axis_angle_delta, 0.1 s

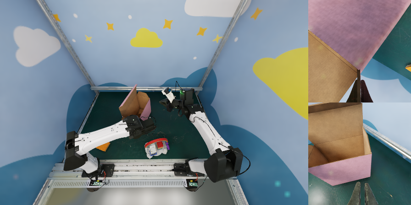R 369 -118 289, 49 77 -40, 84 -55 -2, 5. L 261 102 227, 71 42 -57, -70 27 -67, 3. Camera -52 -56 800, 63 -2 -78, -1 -100 2

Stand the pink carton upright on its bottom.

right position: -0.1 0.1 0.7; rotation: 0.30 -0.90 0.32 1.6; gripper: 0.6
left position: 0.5 0.1 0.1; rotation: -0.92 -0.28 0.28 0.1; gripper: 0.0
